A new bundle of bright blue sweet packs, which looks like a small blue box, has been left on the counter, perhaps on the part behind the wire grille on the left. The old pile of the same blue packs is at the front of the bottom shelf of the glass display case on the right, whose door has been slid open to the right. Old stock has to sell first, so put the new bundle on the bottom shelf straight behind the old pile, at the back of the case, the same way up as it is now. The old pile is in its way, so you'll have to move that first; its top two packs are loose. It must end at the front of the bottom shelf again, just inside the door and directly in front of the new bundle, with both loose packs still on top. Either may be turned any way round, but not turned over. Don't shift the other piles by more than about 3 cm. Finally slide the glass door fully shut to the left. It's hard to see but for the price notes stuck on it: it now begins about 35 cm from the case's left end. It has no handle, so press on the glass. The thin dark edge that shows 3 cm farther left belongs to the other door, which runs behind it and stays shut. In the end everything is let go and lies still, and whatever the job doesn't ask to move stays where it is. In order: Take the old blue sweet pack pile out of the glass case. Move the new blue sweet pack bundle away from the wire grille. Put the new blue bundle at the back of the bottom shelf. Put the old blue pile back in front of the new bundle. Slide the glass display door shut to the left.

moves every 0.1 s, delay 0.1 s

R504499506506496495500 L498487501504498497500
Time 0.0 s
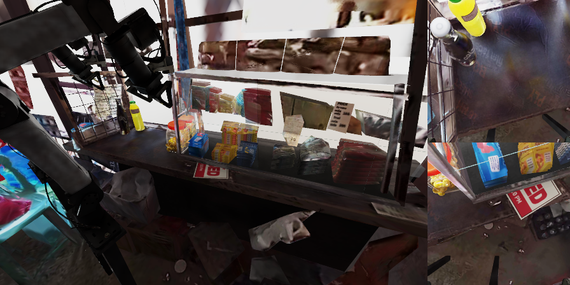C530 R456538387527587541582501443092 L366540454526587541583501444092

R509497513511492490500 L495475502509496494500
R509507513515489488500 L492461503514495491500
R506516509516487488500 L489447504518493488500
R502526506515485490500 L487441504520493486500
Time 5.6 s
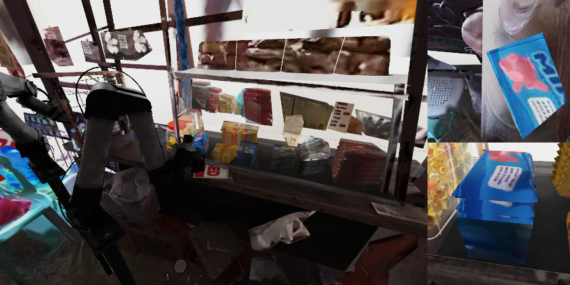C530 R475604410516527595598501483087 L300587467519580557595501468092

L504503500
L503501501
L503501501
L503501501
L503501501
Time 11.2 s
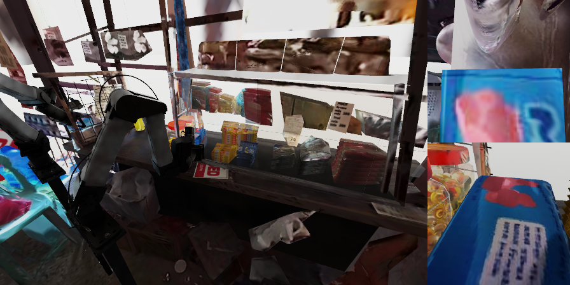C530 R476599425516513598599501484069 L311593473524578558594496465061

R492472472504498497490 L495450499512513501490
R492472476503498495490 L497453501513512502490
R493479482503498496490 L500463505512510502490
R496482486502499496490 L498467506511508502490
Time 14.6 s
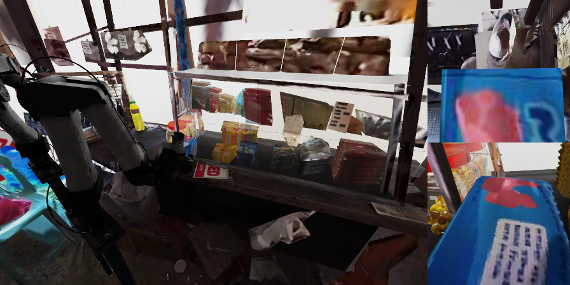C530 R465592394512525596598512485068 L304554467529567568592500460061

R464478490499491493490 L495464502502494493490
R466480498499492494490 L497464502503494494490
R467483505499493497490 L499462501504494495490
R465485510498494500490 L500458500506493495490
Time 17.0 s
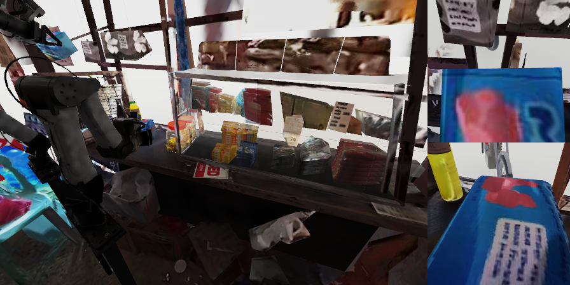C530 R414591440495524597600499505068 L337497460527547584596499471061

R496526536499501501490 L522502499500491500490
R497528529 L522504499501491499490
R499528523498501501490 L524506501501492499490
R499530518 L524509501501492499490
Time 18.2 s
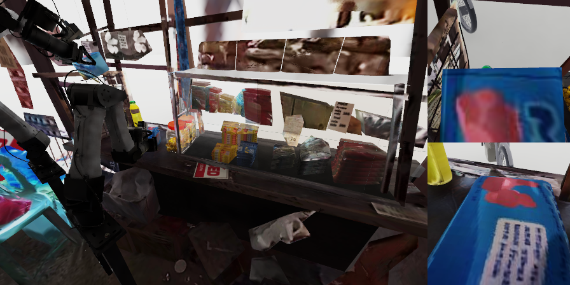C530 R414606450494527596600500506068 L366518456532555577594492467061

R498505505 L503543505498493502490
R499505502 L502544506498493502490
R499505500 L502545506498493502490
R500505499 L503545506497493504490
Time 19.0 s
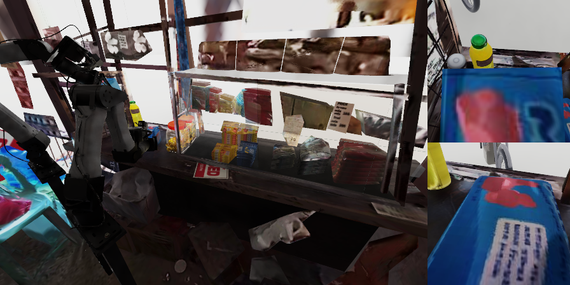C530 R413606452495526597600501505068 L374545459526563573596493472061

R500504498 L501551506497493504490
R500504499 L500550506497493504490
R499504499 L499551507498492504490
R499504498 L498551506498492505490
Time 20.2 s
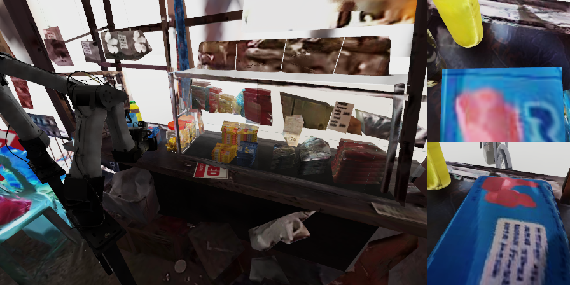C530 R413606452495526597600501505068 L383588463519574564598493479061

R500503499 L493529504501494504490
R500503499 L492531504500495505490
R500503499 L490530503500495506490
R500503499 L490526504500495505490
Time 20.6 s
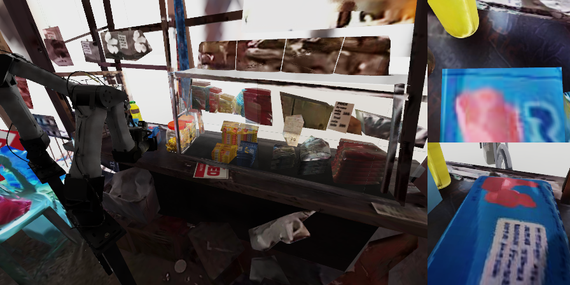C530 R413606452495526597600501505068 L385595464518576563598493480061

R500503499 L490522504501496505490
R500503499 L488520503501496505490
R500503499 L487516502502496505490
R500503499 L485516501502495506490
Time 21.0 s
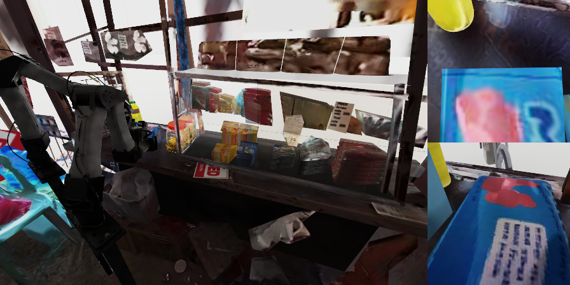C530 R413606452495526597600501505068 L386599465518577562598493480061

R500503499 L484517501501495507490
R500503499 L484517501501495507490
R500503499 L484516501501495507490
R500503499 L484512502502495505490
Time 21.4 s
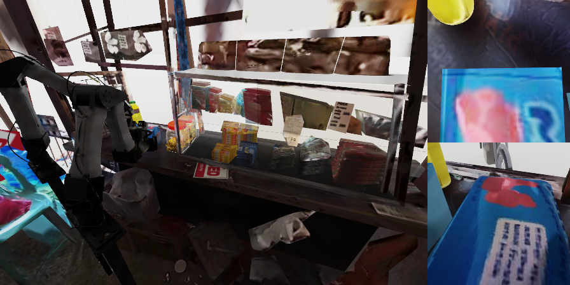C530 R413606452495526597600501505068 L386602465516578560598496481061

R500503499 L485509502503496505490
R500503499 L485508502503496504490
R500503499 L485508501503496505490
R500503499 L485508501502496505490
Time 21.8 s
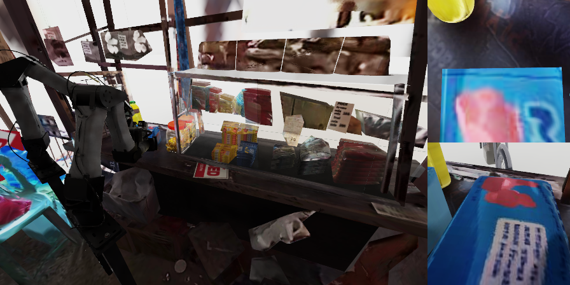C530 R413606452495526597600501505068 L386603465516578560598495481061

R500503499 L485508501502496505490
R500503499 L486506501503496504490
R500502499 L489503502503496503490
R500503499 L492502501502497503490
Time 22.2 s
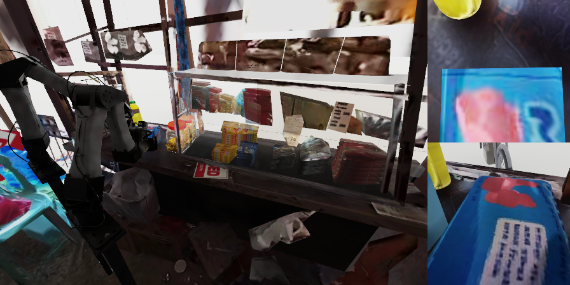C530 R413606452495526597600501505068 L383604465512578562598498483061

R500503499 L495501501
R500503499 L498501500
R500502499
R500502499
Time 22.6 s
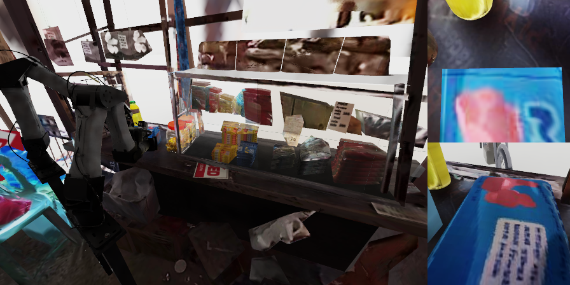C530 R413606452495526597600501505068 L382604465510577563599500485061

R500502499
R500502499499500500519 L501500499500501500517
R500502499499500500519 L501500499500501500517
R500501499500500500516 L501501499500501500515
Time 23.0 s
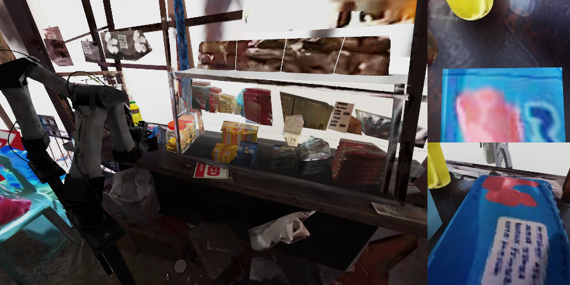C530 R413610451495530595600500505086 L382604466510577563599500485077

R500488502504501501500
R500486502504501501500 L501501499
R500487502504501501500 L501501499
R504482492504502501500 L501486497
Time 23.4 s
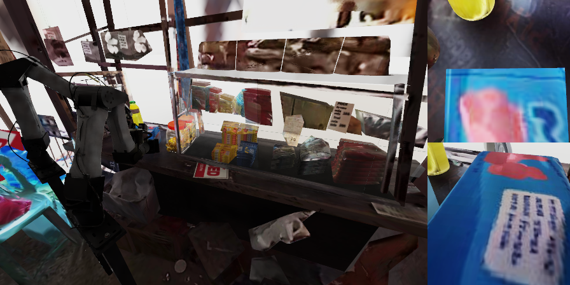C530 R413610451495530595600500505086 L382605466509577563599500485077

R506477482505503501500 L500470495501501499500
R508475474504503501500 L502455495503500497500
R508480468502505501500 L507441497504501494500
R506484462501507501500 L509437495504503493500
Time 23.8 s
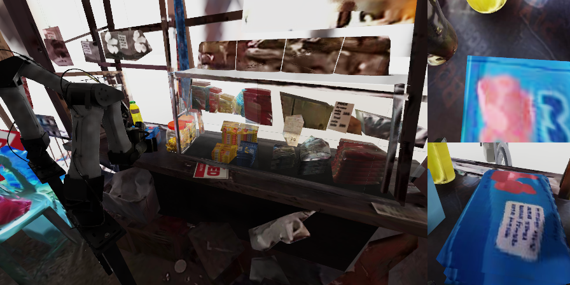C530 R412603444496526596600499505086 L378598463505579561599506484077

R507487459500509502500 L508439493502504493500
R494495472500511502500 L504442493501505494500
R481501486500512502500 L502443494500506494500
R472509494498512502500 L500444494500507494500
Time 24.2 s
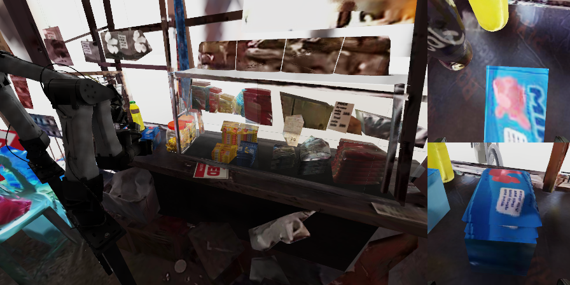C530 R408600434502525597600499499086 L376583460507579561598505482077

R474513495497514502500 L499445494499509494507
R475514495497515501500 L497446493499509495507
R474512498497515501500 L495447493498510495500
R474507503499514501506 L494448493498509495500
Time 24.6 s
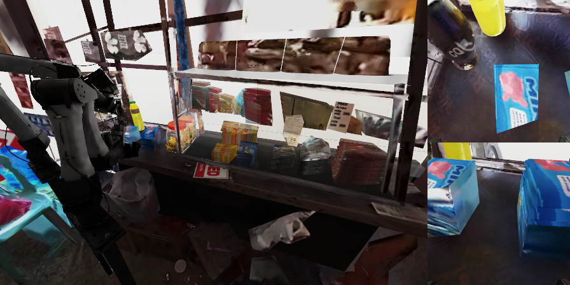C530 R394603432507529596600498493086 L373569457511581558597505475084

R473503505502513501506 L494448493499509495500
R475503506503512501500 L495450493499509495500
R486504504501510501500 L498462495499507495500
R494504511502508501500 L501470498499506495507
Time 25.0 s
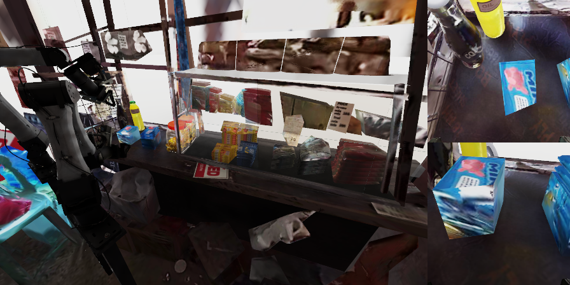C530 R382604434513527596599498487091 L370557456515582555595503469084

R497504517503506501500 L502476499499505497507
R494505519503503501500 L503477500499504497500
R493504517503501501500 L504479500499503497500
R493503514 L504483501499503497500
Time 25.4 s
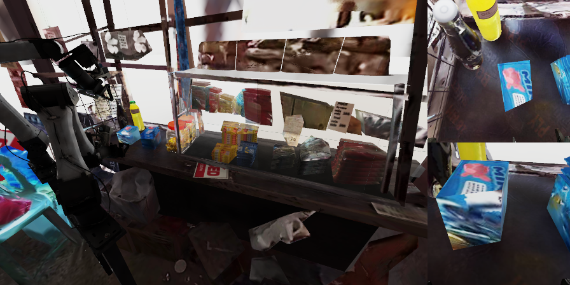C530 R381604439516523596599500484091 L369552455517583554594503466091

R494504512502500500500 L503485501499502497500
R495503511 L503486500499502498500
R497504509 L503488500499502498500
R497505509 L503489501499502497500
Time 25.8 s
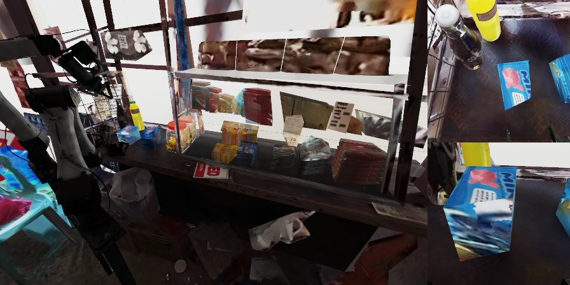C530 R379604442516521596599501484091 L370550456517583553594503465091

R498507509 L502490501499502497500
R499509509 L502491501500501497500
R500508507 L503491500500501497500
R501506505 L503491500500501497500
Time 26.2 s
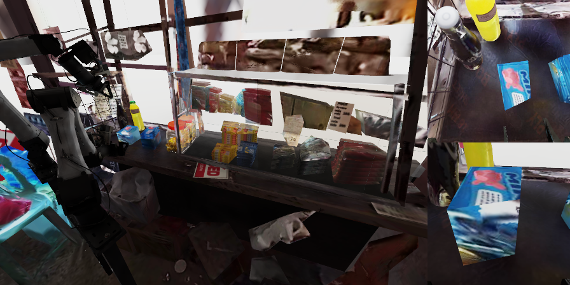C530 R378606443516521596599501484091 L370550456517583552594502465091

R501504504 L503491500500501497500
R501503504 L502493500
R501503504 L501496500
R501503504
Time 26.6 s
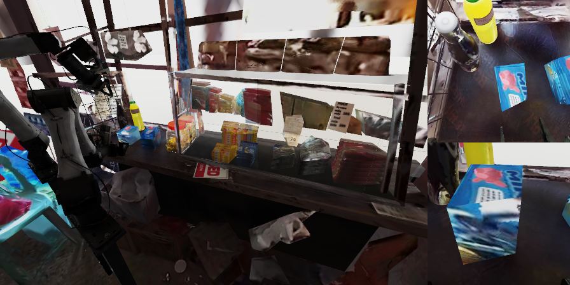C530 R378606443516521596599500484091 L370548456520583552594500465091

R500503503
R499503502
R500502502
hold
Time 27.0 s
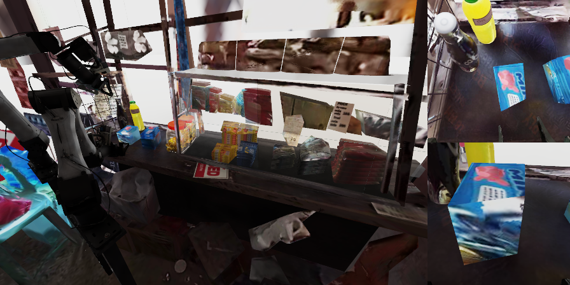C530 R378607444516521596599500484091 L370548456520583552593500464091

hold
hold
R500504501499506500500
R499508502498512500500
R496505509498511500500
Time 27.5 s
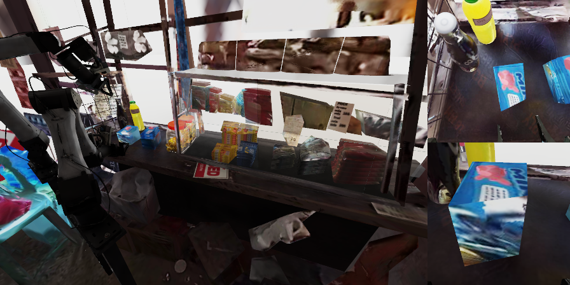C530 R378608445519523595598498481091 L370548456520583552593500464091

R493499515501508501500
R497496519502504502500
R502500520
R505504519
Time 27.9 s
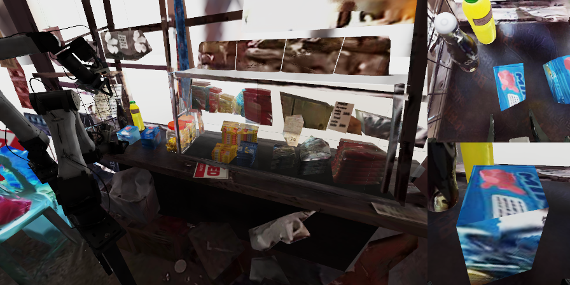C530 R375608452523522595597499477091 L370548456520583552593500464091

R507504520
R506503519
R504502516
R503502513
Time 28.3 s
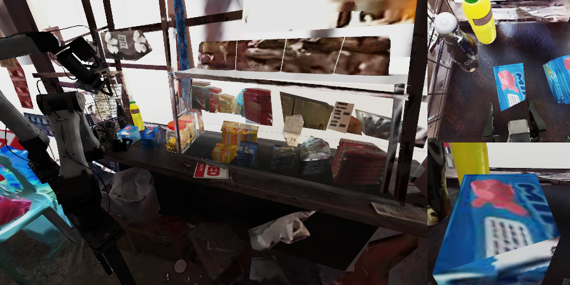C530 R378608458525522594597500474091 L370548456520583552593500464091

R502502510
R501502508500499499500
R501501508
R502501508501500500500
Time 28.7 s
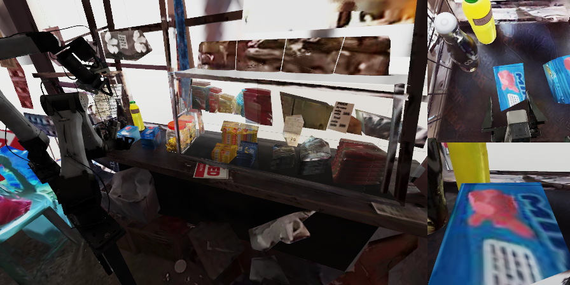C530 R378608461524522594597500475091 L370548456520583552593500464091

R502498507
R502498505
R501498504
R501499503
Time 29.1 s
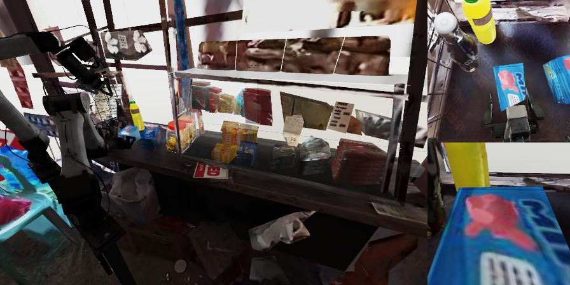C530 R379608463525521595597500475091 L370548456520583552593500464091

R501500502
hold
hold
hold
R500501501500501500460
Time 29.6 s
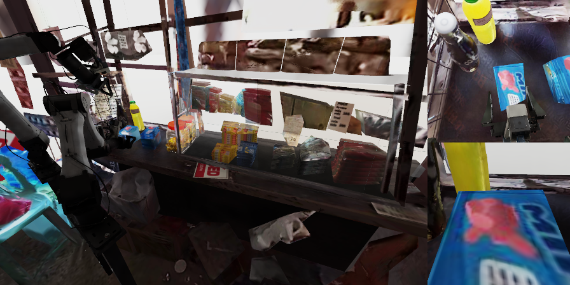C530 R379608464524521595597500475091 L370548456520583552593500464091

R500500500500501500460
R500500500500501500460
R499500500500500500460
R499500500500500500460
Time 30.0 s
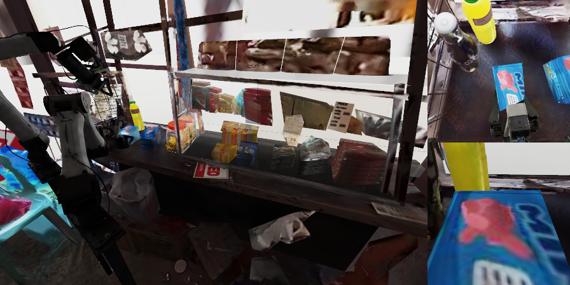C530 R379608464525521595597500475060 L370548456520583552593500464091

R499500500500500500460
R499480490
R499460480499501501490
R506445467500499502490
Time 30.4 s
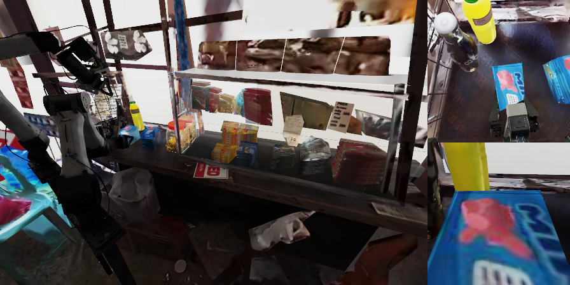C530 R380607462525525593597497475060 L370548456520583552593500464091

R510432461505497503490
R512439461507497504490
R513455461505496503490
R515471461501496501490
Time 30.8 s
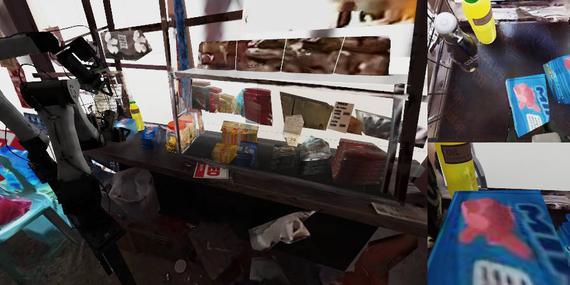C530 R384590450523523595597500477060 L370548456520583552593500464091

R518477461500495500490
R519475462501495501490
R521474464502495501490
R523478465502495501490
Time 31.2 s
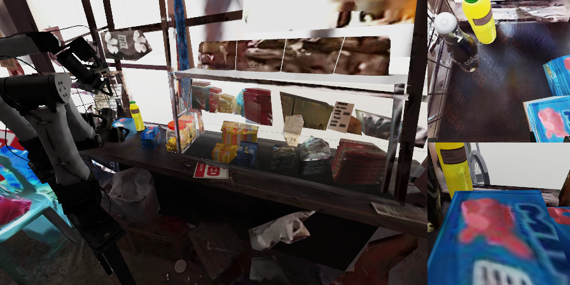C530 R390585438519526595598499481060 L370548456520583552593500464091

R525481465502494501490
R525485467501494500490
R525488468501493500490
R524489469501492500490
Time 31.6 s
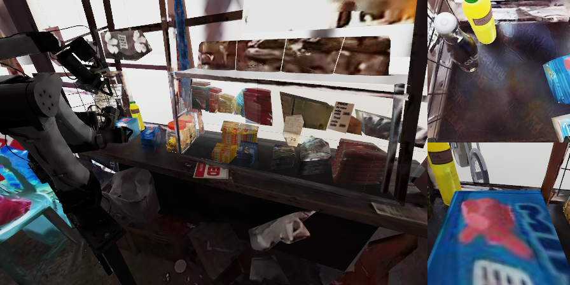C530 R400581427516528595599499483060 L370548456520583552593500464091

R522491470501491500490
R521490471502490501490
R520490471503489501490
R516491473503488501490
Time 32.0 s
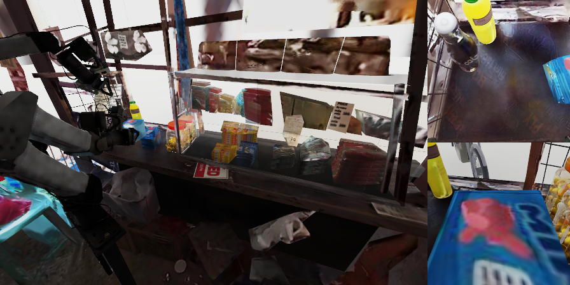C530 R413579418514530594599500486060 L370548456520583552593500464091

R515489475505488500490
R516488476506487499490
R515488477507488498490
R515490481506488497490
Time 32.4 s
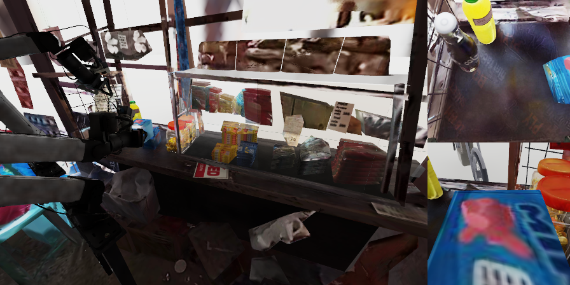C530 R425575410512527596599501487060 L370548456520583552593500464091

R516493484505488496490
R519495485504489496490
R520494486505491495490
R522490487507492493490
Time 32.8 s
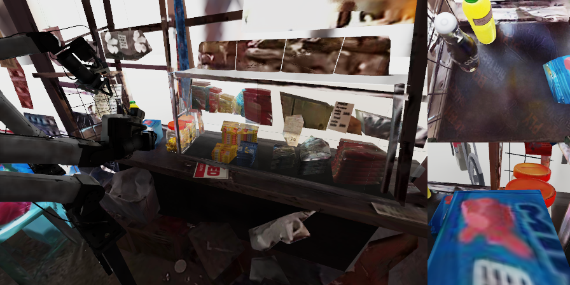C530 R437575404512525596599501487060 L370548456520583552593500464091

R523488487507493492490
R524493487505494493490
R525495487505494493490
R527495488505495492490
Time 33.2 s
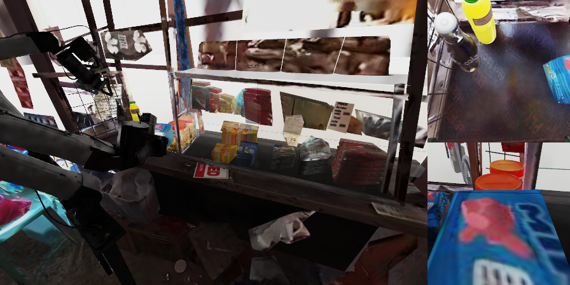C530 R449578398515522596599500485060 L370548456520583552593500464091

R529496490505496493490
R530496493505498493490
R532497494506500493490
R531501503506502495490
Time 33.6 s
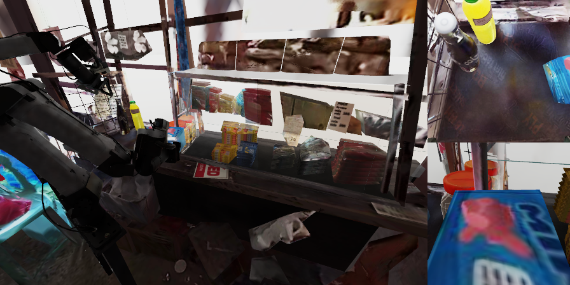C530 R462579395519518597598495482060 L370548456520583552593500464091

R530506512506504498490
R530510518506507502490
R525516525505508506490
R518518529504507507490
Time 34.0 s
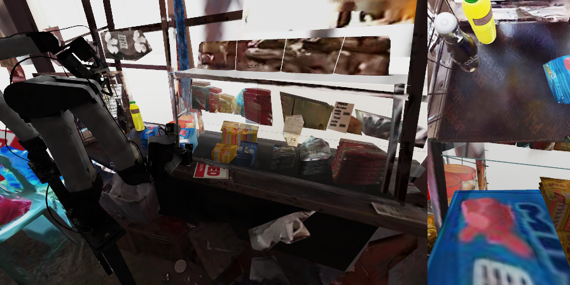C530 R472584399524511596597492477060 L370548456520583552593500464091

R514517528503507507490
R512511522503506506490
R509506519502505503490
R506502517502503502490
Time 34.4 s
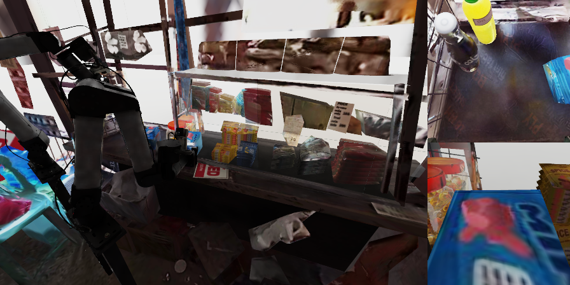C530 R475591407527512596596499473060 L370548456520583552593500464091

R503500515
R502499513
R502498511
R501496509
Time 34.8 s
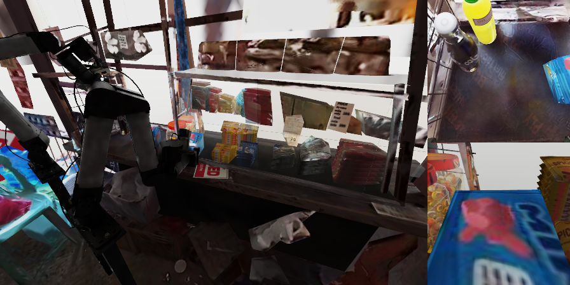C530 R475594411527513595596501473060 L370548456520583552593500464091

R501496509
R500497509501500499490
R500498510501499500490
R500497508
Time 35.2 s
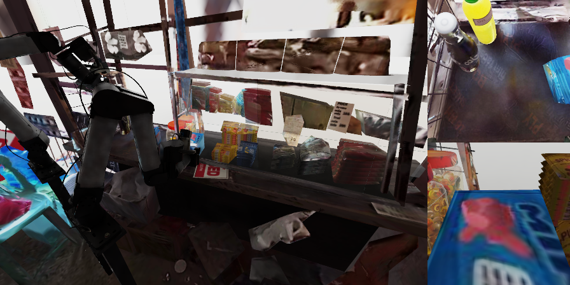C530 R476595413527513595596500473060 L370548456520583552593500464091

R499497506
R498497504
R498495504
R498495504
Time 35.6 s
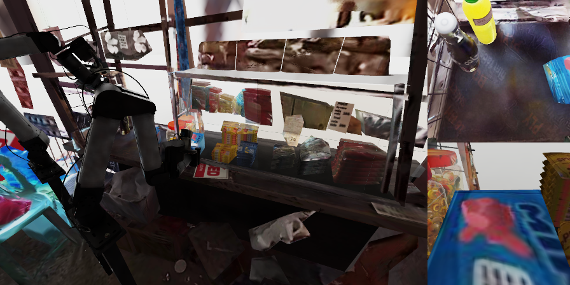C530 R476595414526513596596501473060 L370548456520583552593500464091

R499495503
R500495502
R501495501
R501496501
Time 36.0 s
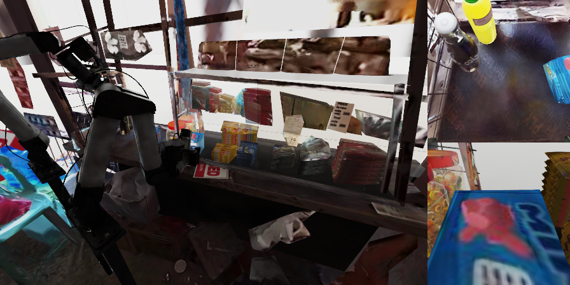C530 R476595414526513596596502473060 L370548456520583552593500464091

R500496500
R500496500
R500497500
R500497500
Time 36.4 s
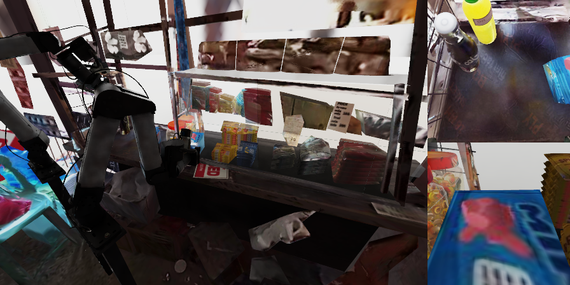C530 R476595415527512596596501473060 L370548456520583552593500464091

R500497500
R500498500
R500498500
R500498500
R500498500
R500498500
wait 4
R504501507501502500490
R508502514502503499490
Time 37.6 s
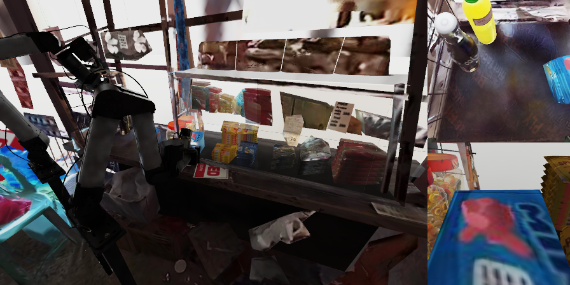C530 R476594415527511596596500473060 L370548456520583552593500464091

R510507520501504500490
R510518521499504504490
R509524521498504505490
R510524522499504505490
